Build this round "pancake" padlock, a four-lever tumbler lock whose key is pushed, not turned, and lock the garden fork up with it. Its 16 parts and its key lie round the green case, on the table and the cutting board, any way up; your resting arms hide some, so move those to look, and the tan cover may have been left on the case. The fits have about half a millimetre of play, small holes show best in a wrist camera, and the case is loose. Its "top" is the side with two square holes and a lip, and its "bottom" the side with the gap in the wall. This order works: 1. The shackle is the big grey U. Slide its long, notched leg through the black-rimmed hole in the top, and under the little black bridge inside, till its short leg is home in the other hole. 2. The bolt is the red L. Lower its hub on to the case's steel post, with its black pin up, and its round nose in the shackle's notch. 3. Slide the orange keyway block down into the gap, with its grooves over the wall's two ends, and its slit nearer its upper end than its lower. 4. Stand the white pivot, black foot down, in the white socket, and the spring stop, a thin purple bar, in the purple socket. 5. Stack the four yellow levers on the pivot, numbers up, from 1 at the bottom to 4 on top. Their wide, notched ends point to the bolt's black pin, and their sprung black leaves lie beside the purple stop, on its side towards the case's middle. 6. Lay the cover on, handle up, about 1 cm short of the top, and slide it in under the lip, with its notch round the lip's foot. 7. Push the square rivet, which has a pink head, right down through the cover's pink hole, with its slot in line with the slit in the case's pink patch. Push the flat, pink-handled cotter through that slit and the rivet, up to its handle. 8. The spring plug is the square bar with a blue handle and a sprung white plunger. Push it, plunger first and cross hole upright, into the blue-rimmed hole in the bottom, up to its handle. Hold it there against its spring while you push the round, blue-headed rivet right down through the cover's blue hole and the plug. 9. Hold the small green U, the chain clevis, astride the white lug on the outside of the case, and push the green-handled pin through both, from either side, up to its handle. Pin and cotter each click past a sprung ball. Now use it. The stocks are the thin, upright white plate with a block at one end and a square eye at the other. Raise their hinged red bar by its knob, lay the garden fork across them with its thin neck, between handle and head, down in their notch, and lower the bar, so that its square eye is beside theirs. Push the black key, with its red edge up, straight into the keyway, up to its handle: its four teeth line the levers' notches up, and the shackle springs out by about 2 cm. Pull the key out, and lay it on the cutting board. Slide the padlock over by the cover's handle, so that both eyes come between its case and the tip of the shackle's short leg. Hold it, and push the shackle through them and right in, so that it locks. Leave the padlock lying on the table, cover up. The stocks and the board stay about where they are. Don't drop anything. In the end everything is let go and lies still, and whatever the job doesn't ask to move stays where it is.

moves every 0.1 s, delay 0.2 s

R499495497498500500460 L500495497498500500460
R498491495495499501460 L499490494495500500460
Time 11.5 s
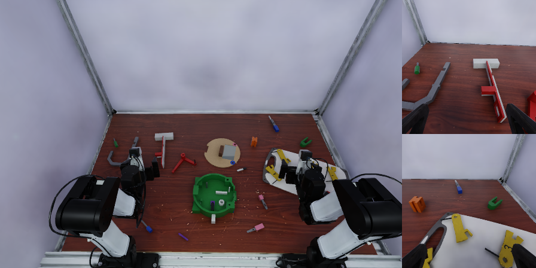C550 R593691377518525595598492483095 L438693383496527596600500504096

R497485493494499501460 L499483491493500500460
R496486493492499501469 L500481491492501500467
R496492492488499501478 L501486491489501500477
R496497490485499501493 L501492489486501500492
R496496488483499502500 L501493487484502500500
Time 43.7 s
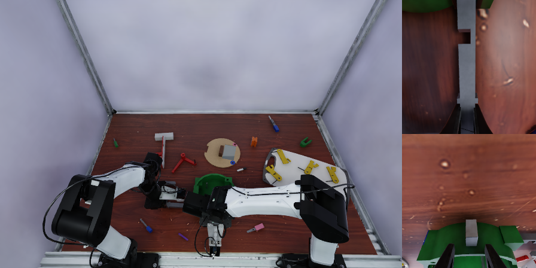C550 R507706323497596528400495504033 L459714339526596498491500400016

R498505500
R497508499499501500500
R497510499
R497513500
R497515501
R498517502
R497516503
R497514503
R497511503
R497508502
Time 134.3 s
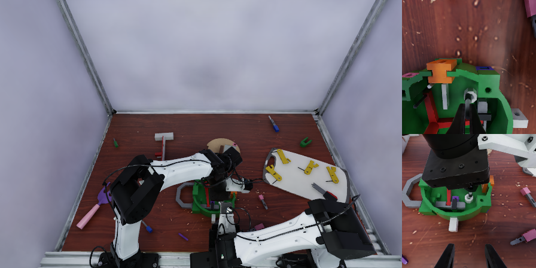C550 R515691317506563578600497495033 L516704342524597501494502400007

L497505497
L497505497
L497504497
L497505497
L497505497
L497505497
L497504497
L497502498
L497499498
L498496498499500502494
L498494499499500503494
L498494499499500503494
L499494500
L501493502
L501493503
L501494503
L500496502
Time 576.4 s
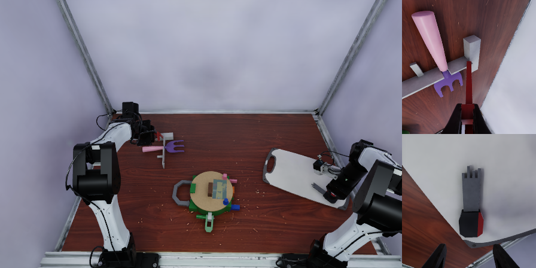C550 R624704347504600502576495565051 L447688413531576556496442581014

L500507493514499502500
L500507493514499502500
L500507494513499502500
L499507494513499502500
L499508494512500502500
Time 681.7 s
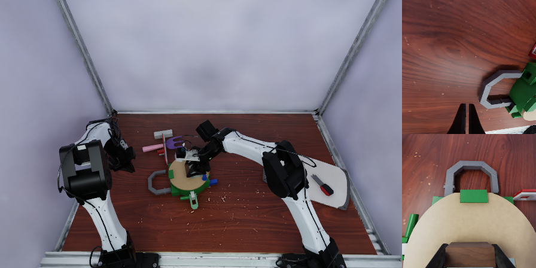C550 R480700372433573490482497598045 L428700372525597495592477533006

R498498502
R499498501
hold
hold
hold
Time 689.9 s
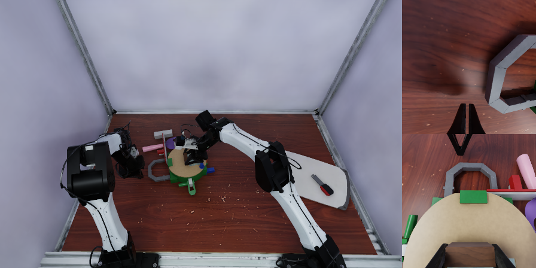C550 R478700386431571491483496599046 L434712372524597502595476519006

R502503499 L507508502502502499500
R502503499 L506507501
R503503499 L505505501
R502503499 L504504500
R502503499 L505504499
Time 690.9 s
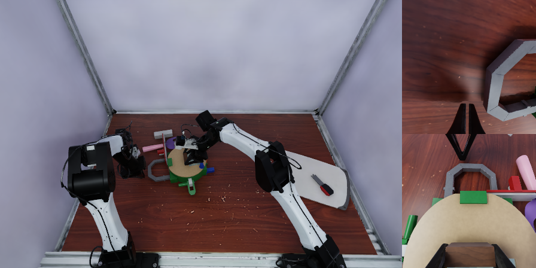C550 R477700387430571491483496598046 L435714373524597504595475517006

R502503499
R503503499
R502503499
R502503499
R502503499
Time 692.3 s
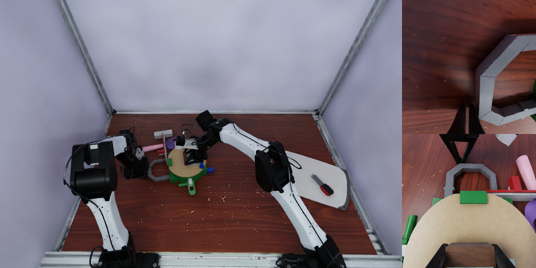C550 R477700387430571491483496598046 L439715373526597503595474515006

R501502500 L509497506
L511496507
L514496507
R501501500 L516496508
R501501500 L516496508502499497500
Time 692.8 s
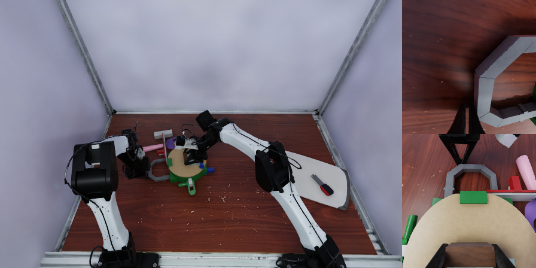C550 R477700387430571491483496598046 L439716373523597503596477516005

R501502500 L515496508502500496500
R501502500 L515495508503500496500
R501501500 L515495508503500496500
R502501500 L515495508503500496500
R501502500 L515495508503501496500
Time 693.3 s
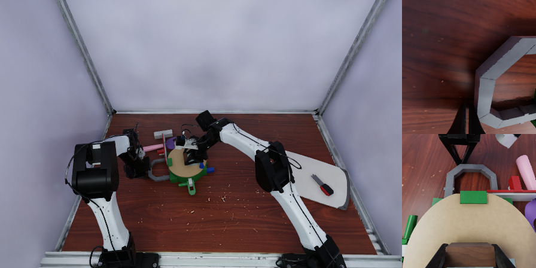C550 R477700387430571491483496598046 L439716373521598502596479517005

L515495508503501495500
L515495508503501495500
L515495508503501495500
L515495508503501495500
L515496508503501495500
L515495508503501495500
L515495508503501495500
L510495506502501496500
L504495504502500497500
L494495501501499499500
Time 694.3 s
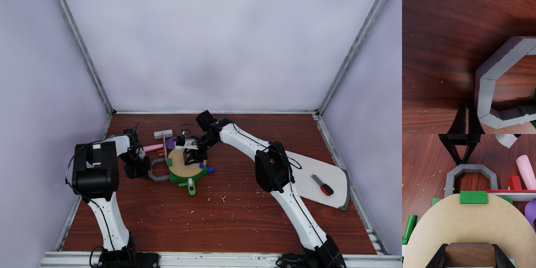C550 R477700387430571491483496598046 L441716373522597503596478516005

L486495499500498500500
L482495497
L481494496
L482495496499498501500
L483495497500499497500
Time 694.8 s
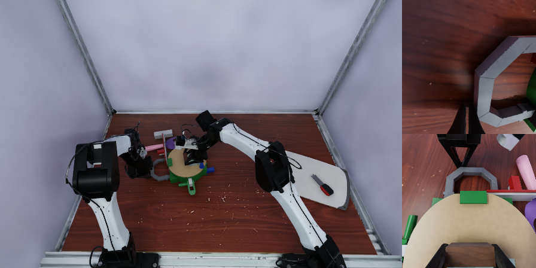C550 R477700387430571491483496598046 L441715374526597504595474516005

L484495497501499492500
L484495498503499486500
L486495498504500482500
L490497497504501479500
L493496497504501478500
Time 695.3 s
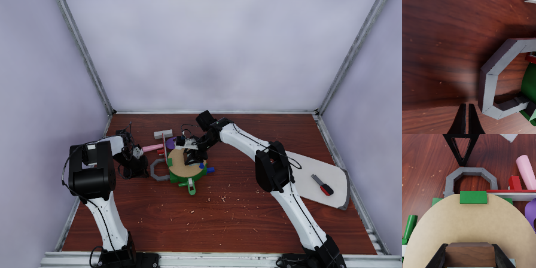C550 R477700387430571491483496598046 L439713374539592507590460517005

L494495498505501477500
L494493499506501476500
L494493500507501476500
L495494499507501476500
L497495499507501476500
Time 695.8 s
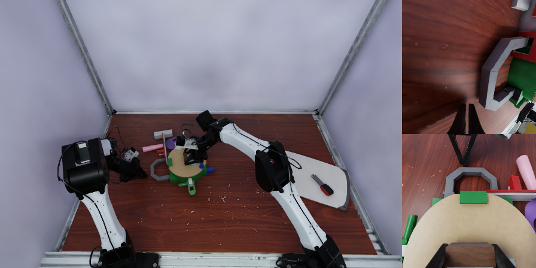C550 R477700387430571491483496598046 L437713374565575511574434514005

L497495498507501475500
L496494498506501478500
L495494497505500482500
L495495495503500489500
L495495494501500494500
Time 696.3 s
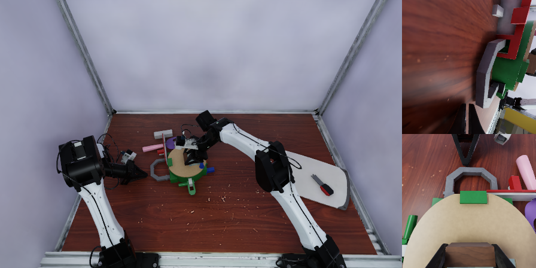C550 R477700387430571491483496598046 L437713375584551516551414508005

L494495494
L493497494
L493497495
L493498495
L493498495
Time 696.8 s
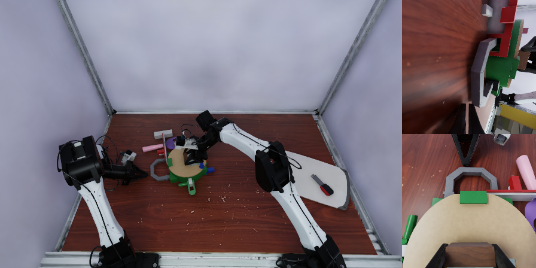C550 R477700387430571491483496598046 L438712375587547516546412505005

L496499496
L498500497
L500501498
hold
L499502500
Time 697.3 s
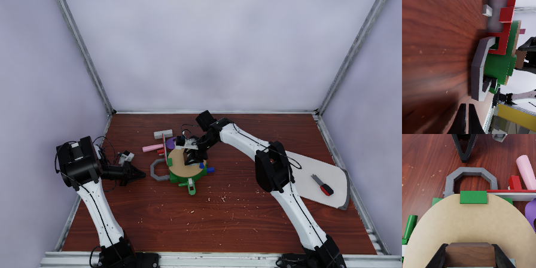C550 R477700387430571491483496598046 L436711374587546517545411507005

L500502500
hold
hold
hold
hold
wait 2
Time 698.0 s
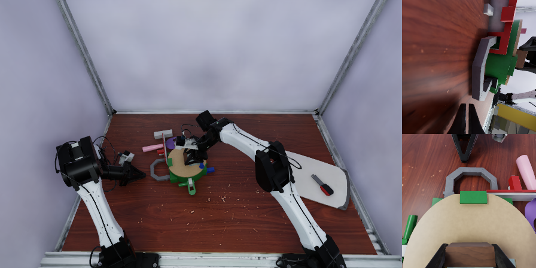C550 R477700387430571491483496598046 L436712374587546516546411508005

L506501501
L511501502
L514501502
L517499503
L513498503
L511498503
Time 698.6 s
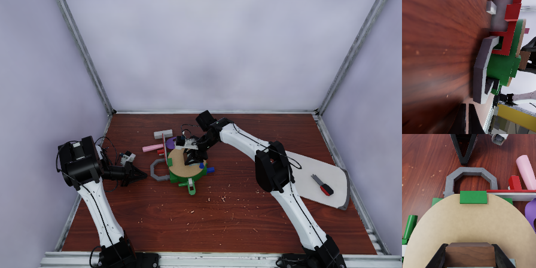C550 R477700387430571491483496598046 L438713374587547516546412508005

L509498503
L509497502
L511497502
L511497502
L511497502
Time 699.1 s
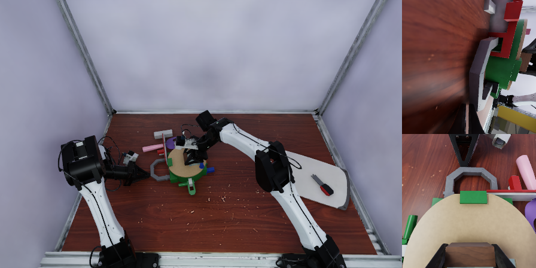C550 R477700387430571491483496598046 L441713375587547516546412509005

L513497501501501499500
L515496501
L514496501
L514496501
L514496501501502498500
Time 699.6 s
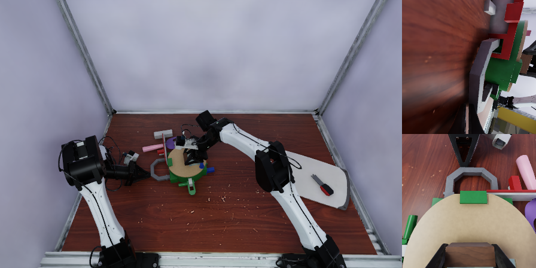C550 R477700387430571491483496599046 L441713375586548517547412510005

L514496501501502498500
L514496501501502498500
L514496501501502498500
L514496501501502498500
L514496501501502498500
L514496501501502498500
L514496501501502498500
L514496501501502498500
L514496501501502498500
L514496501501502498500
L514496500501502497500
L513495499500502497500
L513495498499501496500
L514494497498501495500
L514494496497501494500
L514493495496501494500
L514493495496501494500
L512494496497501494500
L511494496497500494500
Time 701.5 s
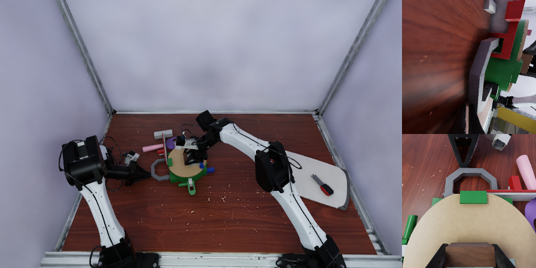C550 R477700387430571491483496599046 L442713375586548516547412510005

L511493496497500494500
L511494496497500494500
L511494496497500494500
L508495497498500495500
L505497498499500497500
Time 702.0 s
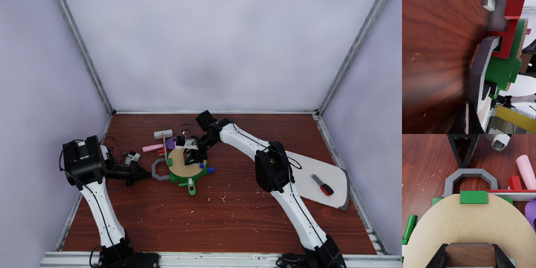C550 R477700387430571491483496599046 L443712374588546515545411512005

L501498500
L501498500
L501498499
hold
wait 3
L495498499
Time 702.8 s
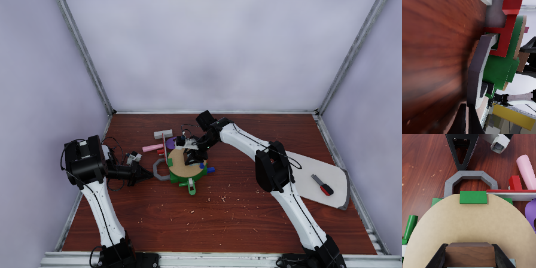C550 R478700386430571491483496598046 L444712374589544514543410512005

L490498498
L491499499
L486501501502500503500
L482503502503501505500
L480503502503501505500
L479504503503501506500
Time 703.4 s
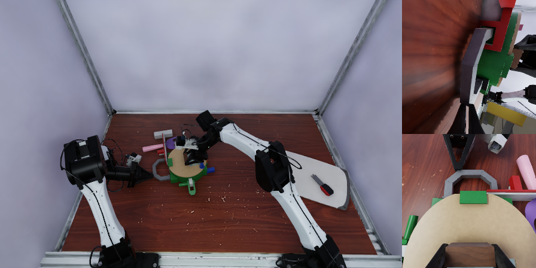C550 R478700386430571491483496598046 L444709372591540513538409515005

L478506502503501507500
L477506502504501508500
L479508502504501508500
L481509502504502508500
L484510502503502508500
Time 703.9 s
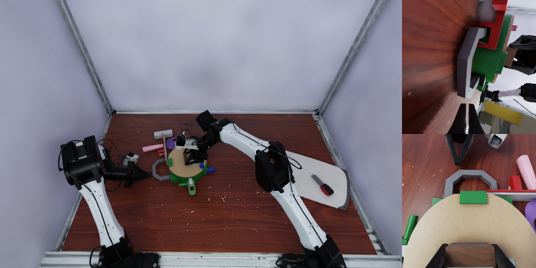C550 R478700386430571491483496598046 L442708372591538514536408516005

L485510503503502509500
L485510503503502509500
L484510503504502509500
L486510502503502509500
L490510500502502507500
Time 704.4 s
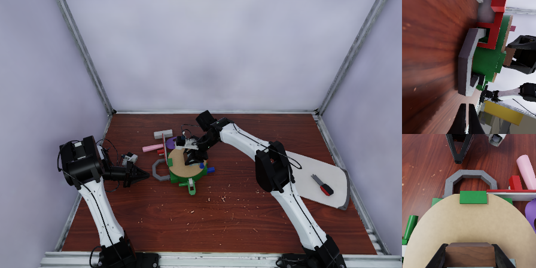C550 R478700386430571491483496598046 L440708372591538515536408515005

L495508499501502505500
L497505500501502503500
L499502500
hold
hold
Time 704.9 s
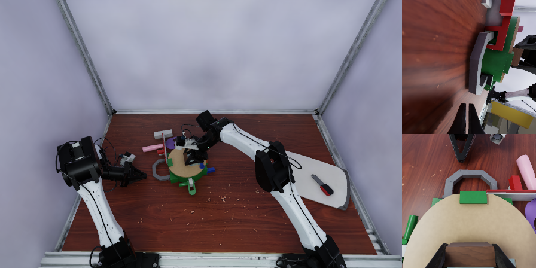C550 R478700386430571491483496598046 L438710373589544514542410512005

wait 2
L501492497
L501484495
R498499497 L501475492
R496499494500502500490 L501467490
R494499492 L501460489
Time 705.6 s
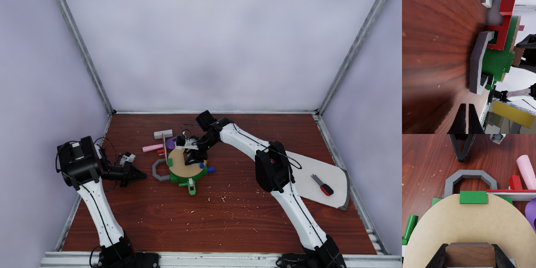C550 R478700386430571491483496598046 L438710372589543513542410512005

R493499490500502500490 L501457489
R492499489500502500490 L502459488
R491499488 L502464487
R491499488 L502471489
R490499486500500500490 L502479491
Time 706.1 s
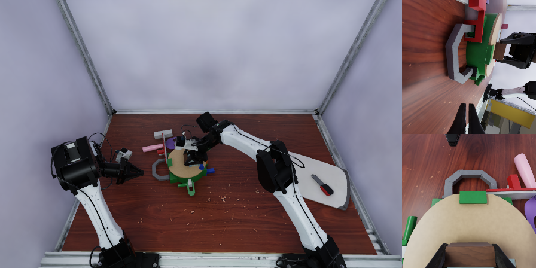C550 R477700386429571495488496599046 L437698370589543514542410511005

R489499484 L502485493
R488499483500500500490 L502488495
R487499482500500500490 L502488496
R487499480 L502488496
R486499479500499500490 L502488496
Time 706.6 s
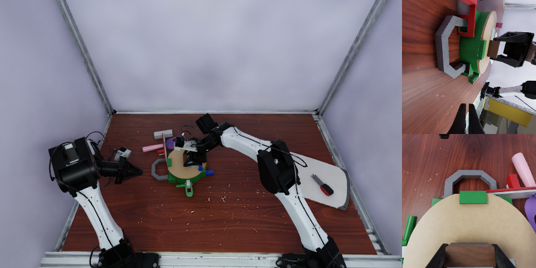C550 R477700385429571498493496600046 L437696369589543514541410512005

R486500479 L501490497
R486500478500498500490 L501494498
R486500477 L501499498
R486500476500497500490
R487500478500495500490
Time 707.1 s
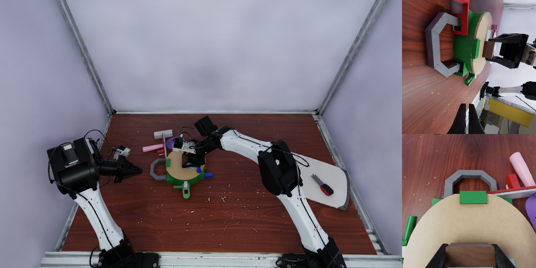C550 R475700383429571502499496600046 L437693368589543514542410512005

R488500479500494499490
R489501480500494499490
R489500480500493500490
R489500480500493500490
R489500480500493500490
R489500480500493500490
R489500480500493500490
R489500480500493500490
R489500480500493500490
R489500480500493500490
R489500480500493500490
R489500480500493500490
R500500500500500500490
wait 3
R499499498
R499498498
R499497498
R499495498
R498495497
R498495495
R497495494
R497495493500498500490
R496495491
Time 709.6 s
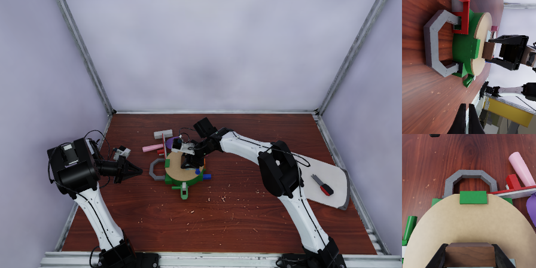C550 R475700383430571504501496600046 L438693368589543514542410512005

R496495490
R495495489
R495495487500497500490
R494496486500496500490
R494496485500496500490
R493496484500495500490
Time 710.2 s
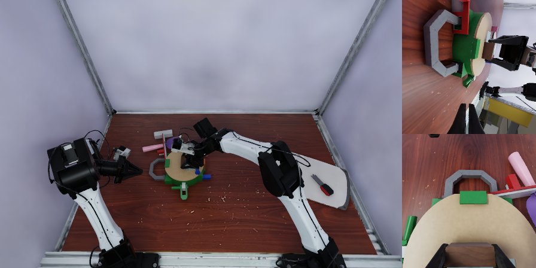C550 R475700383430571504502496600046 L438693368589543514542410512005

R493496482500495500490
R492496481500494500490
R492496480500494500490
R492496481500494500490
R492496481500494500490
